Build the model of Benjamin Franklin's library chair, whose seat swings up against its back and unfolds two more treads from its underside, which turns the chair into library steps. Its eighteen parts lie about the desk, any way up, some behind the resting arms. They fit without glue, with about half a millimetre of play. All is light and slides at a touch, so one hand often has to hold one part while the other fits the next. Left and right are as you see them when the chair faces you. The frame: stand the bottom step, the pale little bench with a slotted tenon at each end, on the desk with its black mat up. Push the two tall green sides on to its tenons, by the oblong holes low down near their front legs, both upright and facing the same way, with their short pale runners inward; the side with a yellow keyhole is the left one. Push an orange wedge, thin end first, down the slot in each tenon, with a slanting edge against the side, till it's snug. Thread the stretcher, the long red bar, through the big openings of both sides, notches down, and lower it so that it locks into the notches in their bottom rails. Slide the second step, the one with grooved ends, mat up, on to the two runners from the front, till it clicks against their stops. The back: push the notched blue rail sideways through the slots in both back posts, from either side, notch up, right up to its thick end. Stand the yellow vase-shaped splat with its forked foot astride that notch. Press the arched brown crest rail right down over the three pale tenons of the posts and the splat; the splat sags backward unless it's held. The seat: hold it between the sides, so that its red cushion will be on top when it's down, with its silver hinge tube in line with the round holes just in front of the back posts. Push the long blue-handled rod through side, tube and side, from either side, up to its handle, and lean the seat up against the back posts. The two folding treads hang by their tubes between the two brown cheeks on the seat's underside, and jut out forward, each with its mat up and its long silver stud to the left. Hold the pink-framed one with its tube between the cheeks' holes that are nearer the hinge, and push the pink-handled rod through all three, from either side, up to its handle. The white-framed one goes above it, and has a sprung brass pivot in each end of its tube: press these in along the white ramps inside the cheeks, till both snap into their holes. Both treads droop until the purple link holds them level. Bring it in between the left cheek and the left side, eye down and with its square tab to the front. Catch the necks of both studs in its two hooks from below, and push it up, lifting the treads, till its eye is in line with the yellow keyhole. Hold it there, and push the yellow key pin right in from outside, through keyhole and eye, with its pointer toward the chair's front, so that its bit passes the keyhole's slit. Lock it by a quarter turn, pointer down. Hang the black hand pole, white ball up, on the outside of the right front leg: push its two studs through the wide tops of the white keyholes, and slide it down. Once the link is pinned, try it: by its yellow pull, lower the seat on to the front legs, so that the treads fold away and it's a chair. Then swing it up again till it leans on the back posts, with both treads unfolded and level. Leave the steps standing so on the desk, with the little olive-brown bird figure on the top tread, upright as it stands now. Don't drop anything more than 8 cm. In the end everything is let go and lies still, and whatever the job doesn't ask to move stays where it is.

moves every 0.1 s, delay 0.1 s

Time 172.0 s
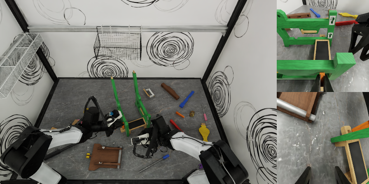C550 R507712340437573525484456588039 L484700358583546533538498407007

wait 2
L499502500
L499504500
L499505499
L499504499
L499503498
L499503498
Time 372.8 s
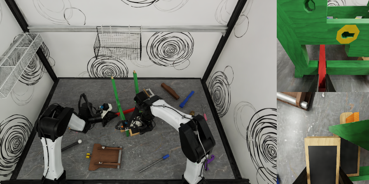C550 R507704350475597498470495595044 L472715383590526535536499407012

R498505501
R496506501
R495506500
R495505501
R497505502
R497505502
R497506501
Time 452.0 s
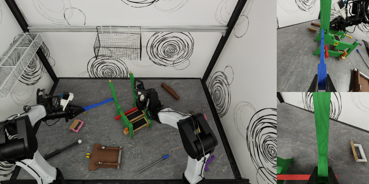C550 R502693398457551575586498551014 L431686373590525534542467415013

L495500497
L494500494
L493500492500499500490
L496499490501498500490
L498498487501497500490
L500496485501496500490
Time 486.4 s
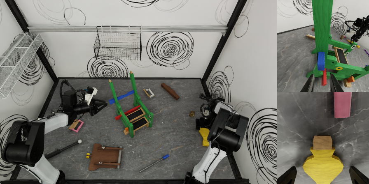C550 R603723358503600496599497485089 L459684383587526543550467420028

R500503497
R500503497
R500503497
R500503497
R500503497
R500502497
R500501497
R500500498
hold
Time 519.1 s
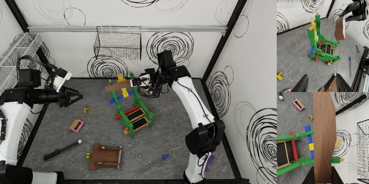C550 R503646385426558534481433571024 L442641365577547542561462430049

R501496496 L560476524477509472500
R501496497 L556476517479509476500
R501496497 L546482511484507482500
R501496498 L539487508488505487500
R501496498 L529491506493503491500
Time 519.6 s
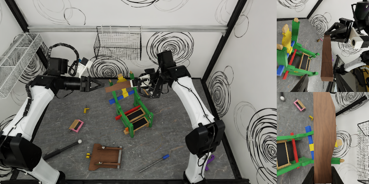C550 R502646385426558534480433571024 L465637375592532521538429441049

R501496498 L522493505497501494500
R501496498 L512495504499500496500
R501496498 L505497503
R501496498 L501501502
R501496498 L501503501
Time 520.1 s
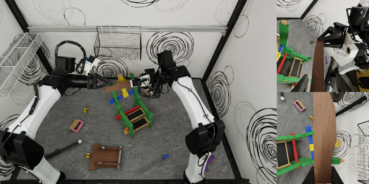C550 R502646385425558533480433571024 L472635376594527519533425442049

R501496498 L501503501
R501496498 L500504500
R501497498 L500504500
R501496499 L500504500
R501497499 L500504500
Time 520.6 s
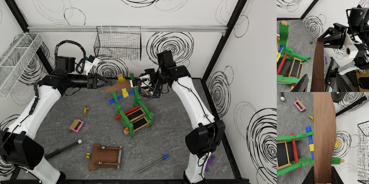C550 R502646385425558533480433571024 L472635376594527519533425442049

R501498499 L500504500
R501498499 L500504500
R501498499 L501503500
R501498499
R501498499
R500498499
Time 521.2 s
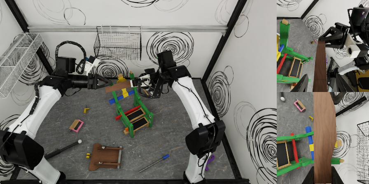C550 R502645384425557533480432571024 L472636376594527519533425443049

hold
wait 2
L502501500
L504502501
L508503501
L511504502
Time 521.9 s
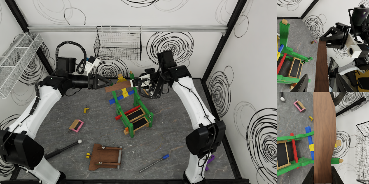C550 R503645384425557534480432571024 L473636376595527518532424443049

L512504503
L511505505
L510505507
L509506508
L507505508
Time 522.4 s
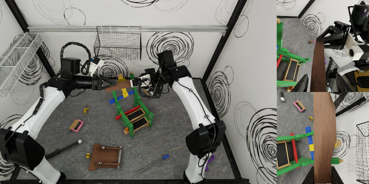C550 R503645384425557534480432571024 L478637376595526517531424443049

L506505507
L507505507
L505504506
L505504506
L504504506
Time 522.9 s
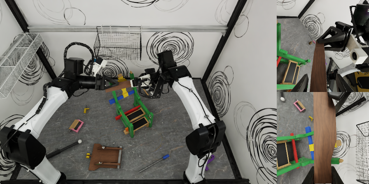C550 R503645384425557534480432571024 L480637377595526517531424443049

L503503505
L502503505
L500504505
L500503504
L500503504
L500503504
L500503504
L500503504
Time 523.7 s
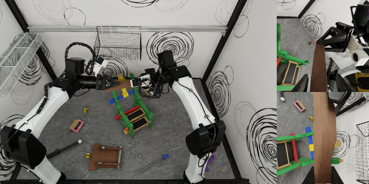C550 R503645384425557534480432571024 L481638377595526517531424443049

L500503504
L500503503
hold
hold
hold
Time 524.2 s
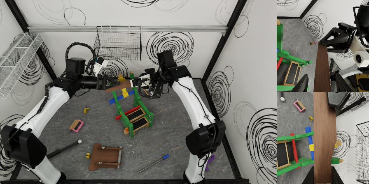C550 R503645384425557534480432571024 L481639378594527519533424443049

hold
L500500500500500500460
L500500500500500500460
L500500499500500500469
L500500500500500500476
L500500500500500500476
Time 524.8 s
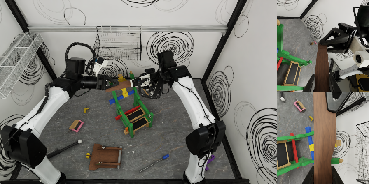C550 R503645384425557534480432571024 L481639378594527519533424443024

L500499500500500500476
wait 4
R500500500500501500514
R500500500500501500513
R501500500500501500512
hold
R500503501 L500498498
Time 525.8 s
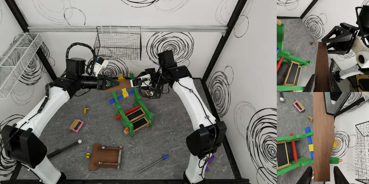C550 R503644384425556534481431570036 L481639378594527519533424444024

R500504502 L500498498
R505501500 L500497498
R510497497 L500498498
R515493494 L500497498
R518489491 L500498498
R518488492 L500498498
R515488493 L500498498
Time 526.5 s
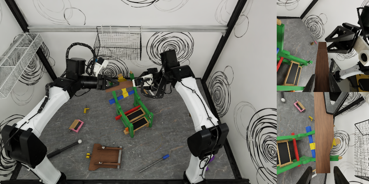C550 R506642383425557535481432571036 L481639378594527519533424444024

R509493494 L498494508505499501490
R506498496 L496491519510498502490
R504501497 L492485536519496505490
R503501498 L489481548526495506490
R503500499 L482483557530494508490
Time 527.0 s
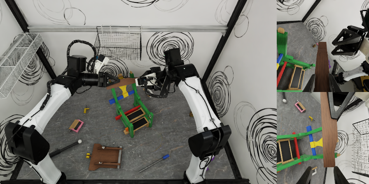C550 R508640381425556534481432571036 L481637384594528522535430438024

R503500499 L478487561532493509490
R501503503499503500500 L480495557530493509490
R498506507497508502500 L483500550527494509490
R494511513495516506500 L489505534522496507490
R491514520494522509500 L493505522519497505490
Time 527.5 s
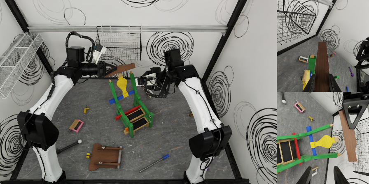C550 R508641381425556536485433573036 L476638405589528537546454424024

R488514523494529515536 L495504511514498502490
R486510527494534520536 L497505505511499501490
R487506525494537527520 L497497502509499500490
R488498525496539532500 L497487500509499500490
R488498525496538537500 L497481499509499500490
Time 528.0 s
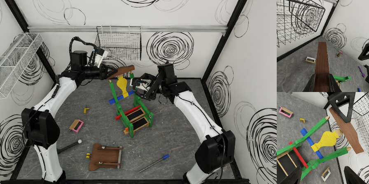C550 R503652383430549552521445581072 L475645409587528540549461422024

R486497527496538540500 L496481499509499500490
R482503531497536541500 L497482498508500500490
R478509533496534540500 L497482497508500500490
R479511532497531537500 L497482497507500500490
R481518530497529534500 L497482497507500499490
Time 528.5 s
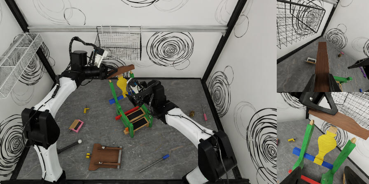C550 R493660386437529572567473569072 L475645410587528541549462422024

R486515529498524528500 L497482497507500499490
R489509530500519523500 L497482497507500499490
R493501530502514515500 L497483497507500499490
R495496528503511510500 L497483497506500500490
R496491521504508506500 L497483496506500500490
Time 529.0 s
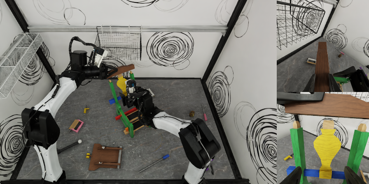C550 R485668393447520582584496555072 L475645410587527541549463421024

R497490516504506504500 L497483496506500500490
R498495511503505502500 L497483496506500500490
R499499510502504501500 L497483496506500500490
R499501509502504501500 L497483496506500500490
R498501509502504501500 L497483496505500499490
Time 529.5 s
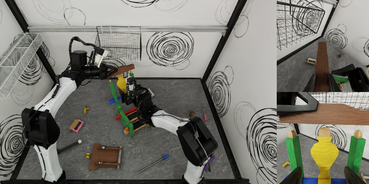C550 R485666395448516584585499552072 L475645410587527541549464421024

R499501509502504500500 L497485497505500499490
R499502509502504500500 L497488498504500499490
R499502509502504500500 L498492500
R499502509502504500500 L498495500
R499502509502504500500 L498495500
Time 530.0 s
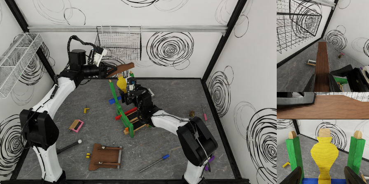C550 R485665395448516584585499552072 L475642409587526542549466420024

R499503509502504500500 L498495500
R499502507501503500500 L498495500
R499500505 L498495500
R499497503 L498496500
R499498503 L498496500
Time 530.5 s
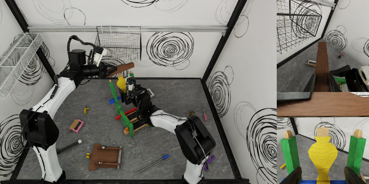C550 R485667397450516585586499551072 L475642409587525542549466420024

R500499503 L498497500
R500499503 L498497499
R500499503 L498497499
R499499503 L499497499
R499499503 L499498499
R500500502 L499498499
L499498499
L499498499
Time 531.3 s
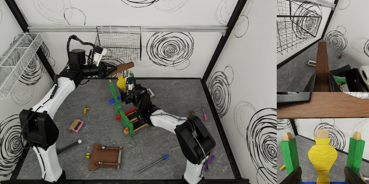C550 R484666397451515586586499550072 L475641409587525543549467419024

R500501502 L499498499
R500501502 L499498499
R500501501
R499501501
hold
R498502504
R496502506
R494503510
R493503511
R492502512
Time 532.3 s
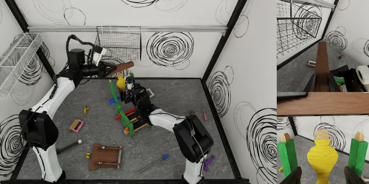C550 R483666399451515586587499550072 L475640409587524543549467419024

R493502511
R495502509
R496503508
R496504508
R497504508
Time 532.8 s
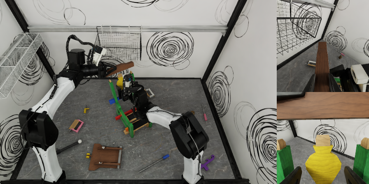C550 R481666403451514586587499550072 L475640409587524543549467419024

R498505507
R498506506
R499506505
R500506504
R501506502
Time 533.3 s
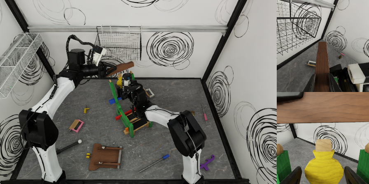C550 R479666405451513586587499550072 L475640409587524543549467419024

R501506502
R501507502
R501507502
R501506502
R501506502
R501506502
R501506502
R501506502
R501506502
R501506501
R501504500
hold
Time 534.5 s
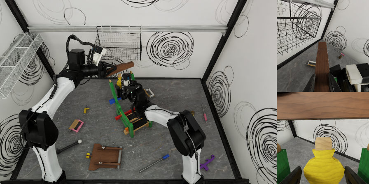C550 R479667405451515586587499550072 L475640409587524543549467419024

hold
R500500500500500499486
R500500500500500499486
R500500500500500500492
R501500500500500500495
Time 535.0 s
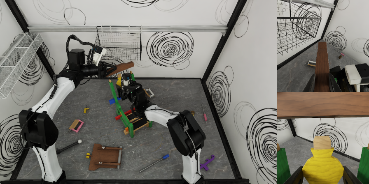C550 R479668405451515586587499550063 L475640409587524543549467419024

R500500500500500500495
R500500500500500500495
R500499499500500500505
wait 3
R501498500501500500500 L500501500
R502497499502500501500 L500503500
R502497498503500502500 L500504500
R502497498503500502500 L501504499
R502497497504500503500 L501502499
R502497497504501503500 L501501499
